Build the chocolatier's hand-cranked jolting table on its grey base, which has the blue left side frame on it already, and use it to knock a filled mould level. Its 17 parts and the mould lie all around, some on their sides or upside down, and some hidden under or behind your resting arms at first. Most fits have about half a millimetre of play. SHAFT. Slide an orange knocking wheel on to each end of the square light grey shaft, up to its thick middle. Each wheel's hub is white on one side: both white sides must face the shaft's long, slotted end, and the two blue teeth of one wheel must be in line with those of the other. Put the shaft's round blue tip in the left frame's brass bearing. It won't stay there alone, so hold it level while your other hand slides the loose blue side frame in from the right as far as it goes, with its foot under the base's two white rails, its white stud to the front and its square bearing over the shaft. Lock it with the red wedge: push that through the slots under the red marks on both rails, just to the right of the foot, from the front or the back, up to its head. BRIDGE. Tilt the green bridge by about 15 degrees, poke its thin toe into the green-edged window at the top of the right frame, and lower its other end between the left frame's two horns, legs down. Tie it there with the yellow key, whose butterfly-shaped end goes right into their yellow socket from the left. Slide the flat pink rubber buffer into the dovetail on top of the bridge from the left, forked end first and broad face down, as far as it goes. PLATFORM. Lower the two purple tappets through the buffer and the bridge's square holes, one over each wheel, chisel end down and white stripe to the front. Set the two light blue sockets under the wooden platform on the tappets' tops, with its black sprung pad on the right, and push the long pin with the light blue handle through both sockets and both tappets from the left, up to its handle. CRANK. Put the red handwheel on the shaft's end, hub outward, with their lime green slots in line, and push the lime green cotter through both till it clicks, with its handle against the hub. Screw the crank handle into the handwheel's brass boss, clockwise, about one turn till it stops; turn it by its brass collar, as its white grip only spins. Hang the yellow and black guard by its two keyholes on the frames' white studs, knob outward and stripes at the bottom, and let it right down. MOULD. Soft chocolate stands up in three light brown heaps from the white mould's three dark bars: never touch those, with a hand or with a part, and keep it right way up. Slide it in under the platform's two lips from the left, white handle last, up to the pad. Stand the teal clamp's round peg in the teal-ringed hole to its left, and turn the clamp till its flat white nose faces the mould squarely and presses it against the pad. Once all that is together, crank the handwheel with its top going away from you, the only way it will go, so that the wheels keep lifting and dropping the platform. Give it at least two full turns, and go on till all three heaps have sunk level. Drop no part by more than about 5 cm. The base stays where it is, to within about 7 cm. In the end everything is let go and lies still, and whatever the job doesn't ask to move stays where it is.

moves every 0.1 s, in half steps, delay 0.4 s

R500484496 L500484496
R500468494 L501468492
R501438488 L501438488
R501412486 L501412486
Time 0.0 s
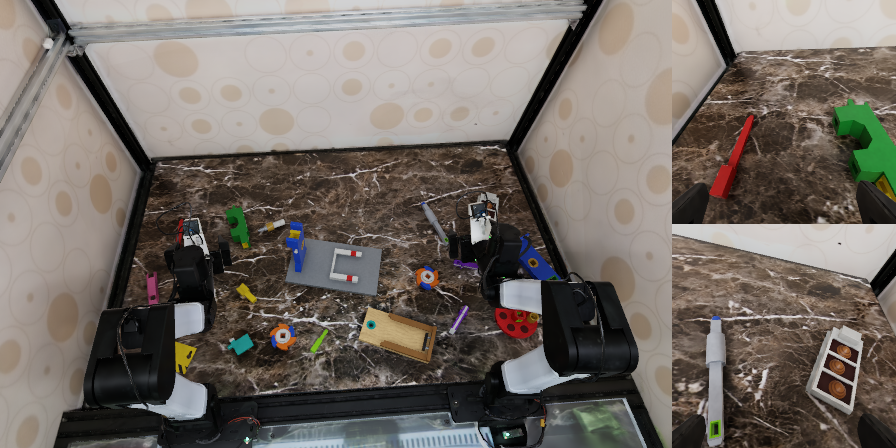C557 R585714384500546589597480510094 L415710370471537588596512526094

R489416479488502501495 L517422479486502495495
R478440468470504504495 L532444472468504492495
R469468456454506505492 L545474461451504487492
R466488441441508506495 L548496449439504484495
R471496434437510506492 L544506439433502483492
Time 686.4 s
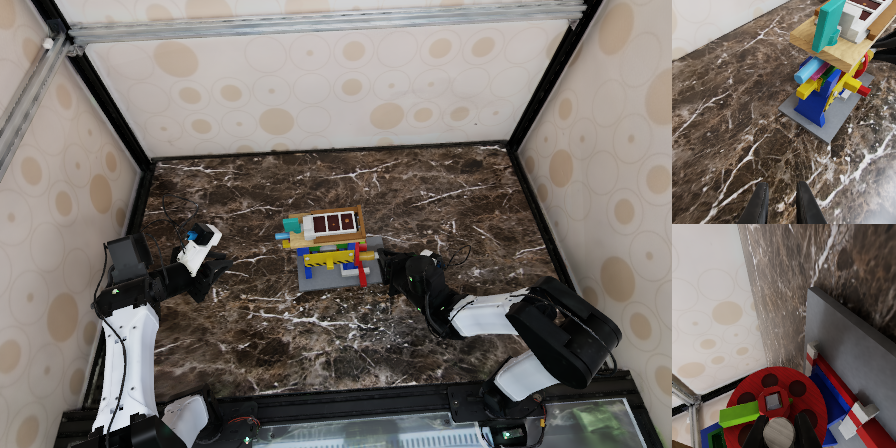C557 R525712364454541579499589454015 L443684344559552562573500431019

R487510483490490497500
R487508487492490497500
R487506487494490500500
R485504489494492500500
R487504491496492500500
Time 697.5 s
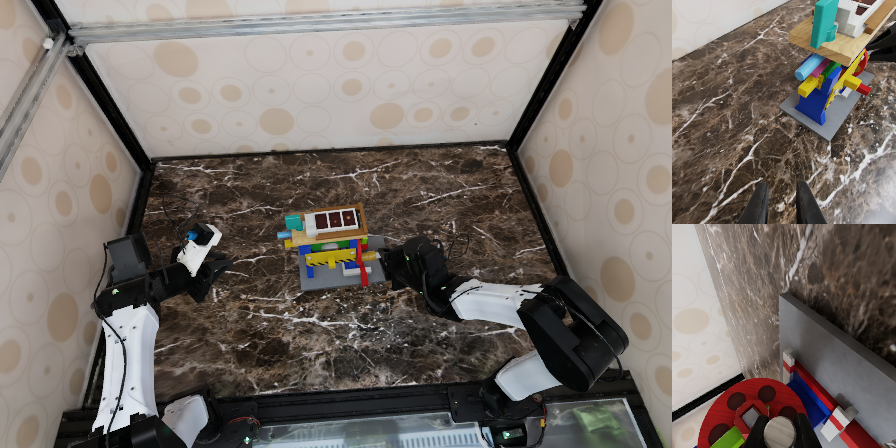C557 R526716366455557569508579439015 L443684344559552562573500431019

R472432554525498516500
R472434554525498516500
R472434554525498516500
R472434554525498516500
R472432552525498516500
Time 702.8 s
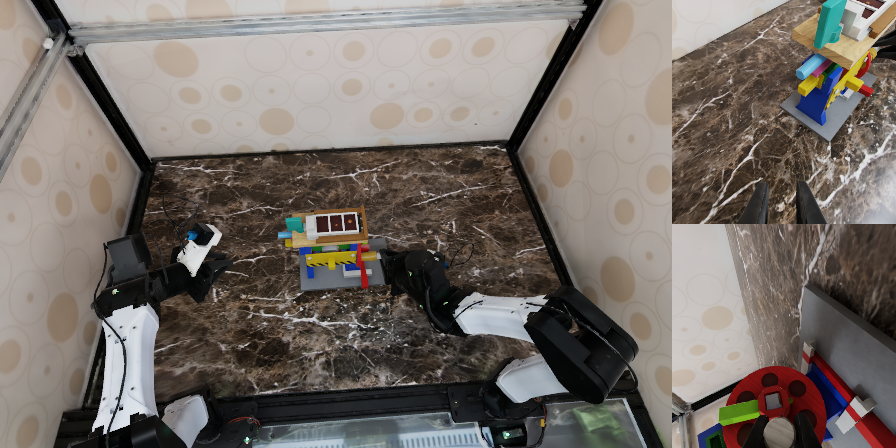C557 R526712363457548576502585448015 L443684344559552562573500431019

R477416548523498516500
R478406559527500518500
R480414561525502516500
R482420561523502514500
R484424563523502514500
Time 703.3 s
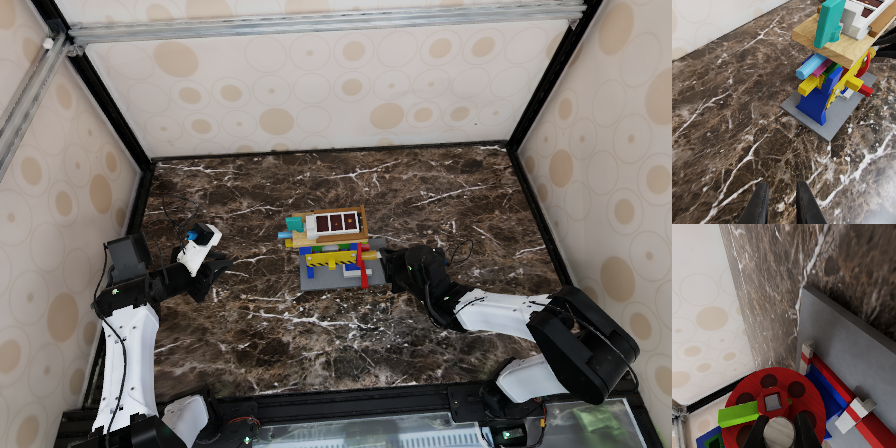C557 R526712364456550574504584446015 L443684344559552562573500431019

R483428565523502514500
R485436567521502512500
R487444565519504509500
R487450565517504509500
R488452563517504509500
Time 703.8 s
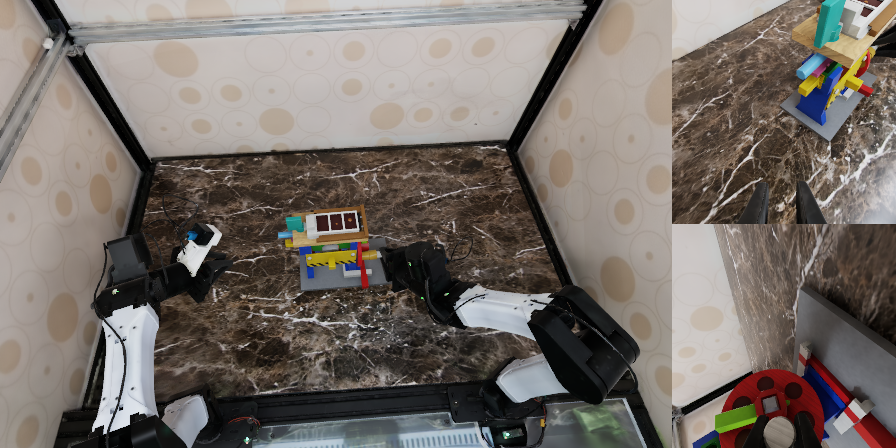C557 R527712364455553572505582444015 L443684344559552562573500431019

R488444563521504512500
R486436563523504512500
R481442565523502512500
R477440565523500514500
R474440560523498514500
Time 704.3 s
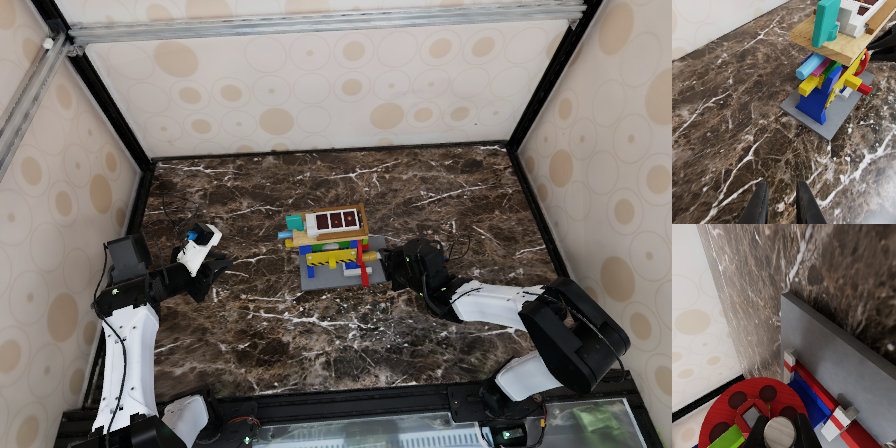C557 R527716365456557569508579440015 L443684344559552562573500431019

R472436556525498516500
R468434556525496518500
R468434554525496518500
R468434554525496518500
R468434552525498516500
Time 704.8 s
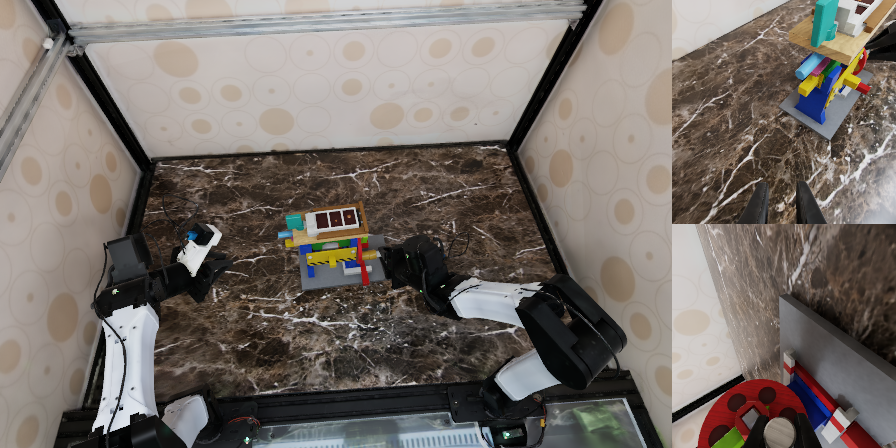C557 R526716367455557569508579440015 L443684344559552562573500431019

R468434552525498516500
R470434552523498516500
R470434552523498516500
R468434552523498516500
R470434552523498516500
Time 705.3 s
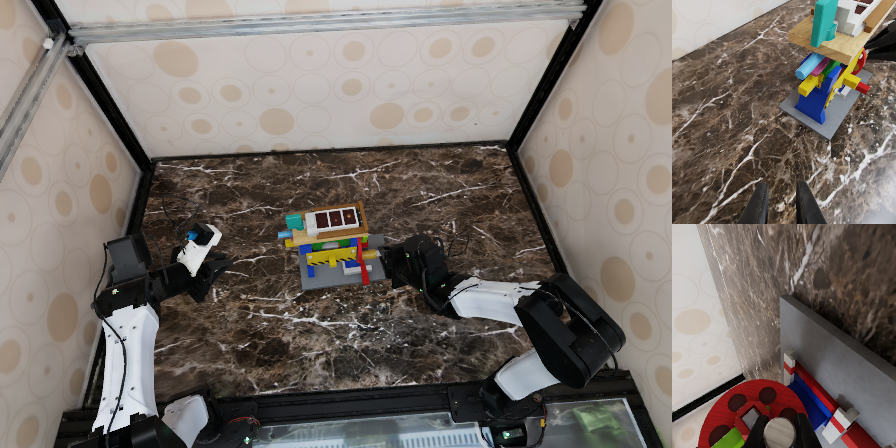C557 R526716367455557569508580440015 L443684344559552562573500431019

R466476506527496520500
R463518459528494524500
R458498465530494528500
R452478475522488526500
R451474481509484519500
R451470481505482518500
R451466483505482518500
R451460485505482520500
R451452485507482521500
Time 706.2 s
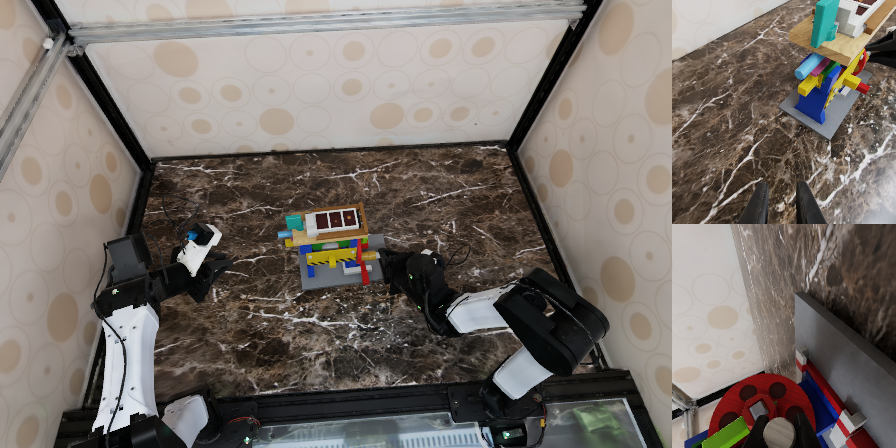C557 R526716366455541579500589454015 L443684344559552562573500431019

R451446487508482523500
R451442489508484523500
R451440489510484523500
R451436491510484523500
R450432493512484525500
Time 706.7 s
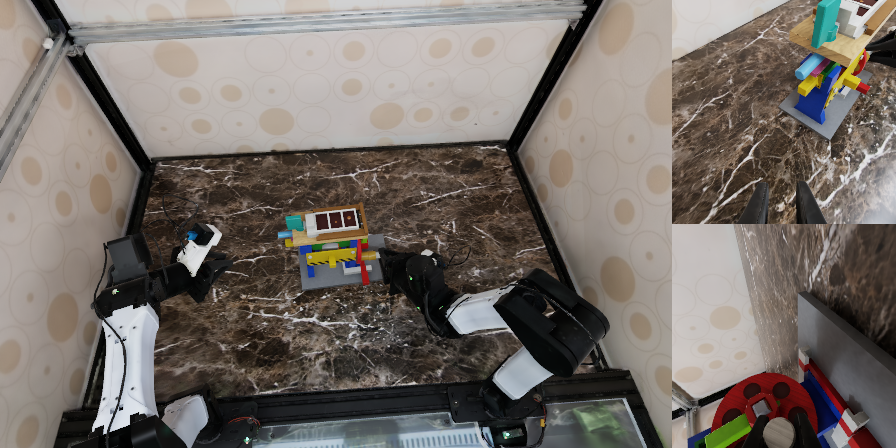C557 R526715366456540580499589455015 L443684344559552562573500431019

R450428495512484525500
R450424497514484525500
R450424499512484525500
R450424499512484525500
R454430497510486523500
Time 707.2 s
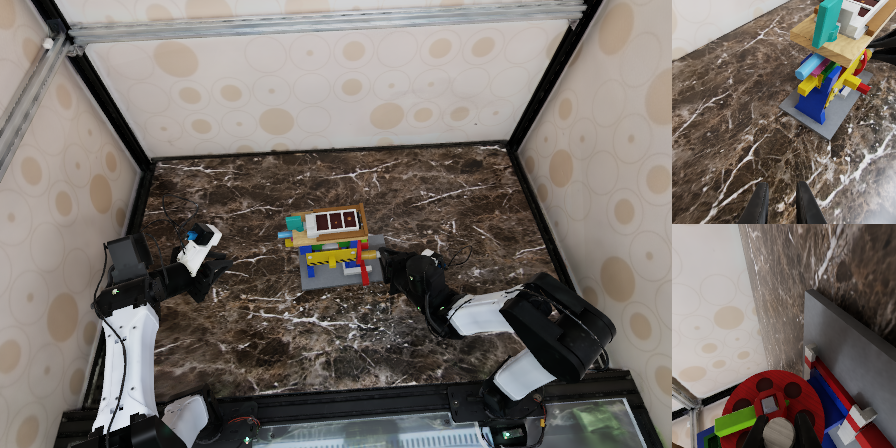C557 R526713365456540581499589455015 L443684344559552562573500431019

R456438495509486519500
R463456489503486514500
R469474486499486508500
R475492482494486504500
R480510477488486499500
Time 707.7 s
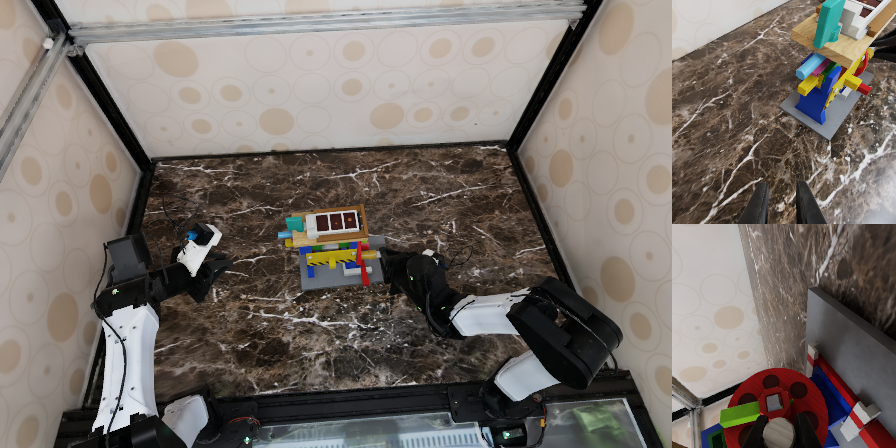C557 R526712364456541580499589454015 L443684344559552562573500431019

R479510479490486499500
R479506483492486499500
R479504484494486500500
R479504486494486500500
R477504486496486502500
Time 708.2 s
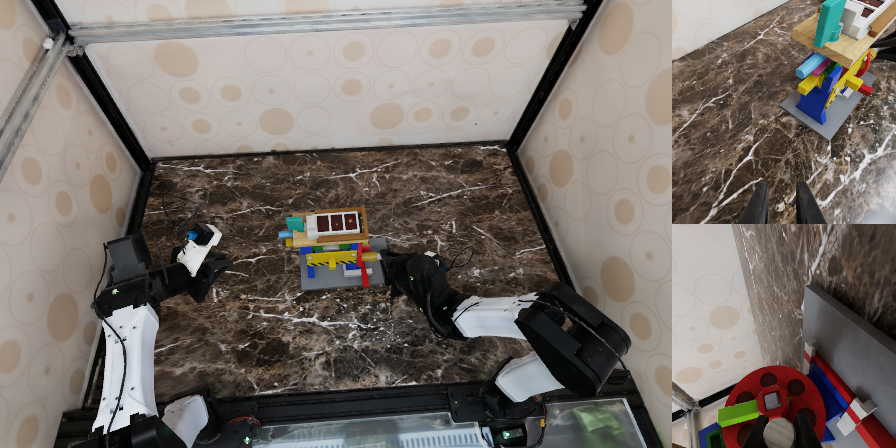C557 R527713363456544578500587451015 L443684344559552562573500431019

R477502486496486502500
R479504486496486502500
R479502486496486502500
R472482494502488506500
R468460502507488511500
R461430513517490519500
R454400525524492526500
R456398527524492526500
R458394531524492524500
R460394533524492524500
